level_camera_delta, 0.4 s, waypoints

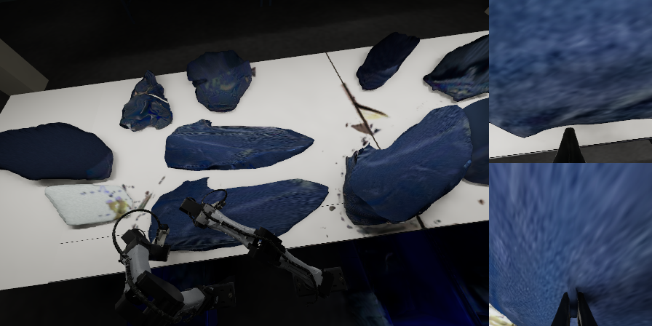R -255 934 185, -29 94 18, 53 31 -79, 9. L -416 940 23, -1 100 -1, 100 0 -8, 0. Camera 967, -5 89 45, 100 6 0

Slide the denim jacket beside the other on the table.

R493498504502501503491 L495507524500498499500
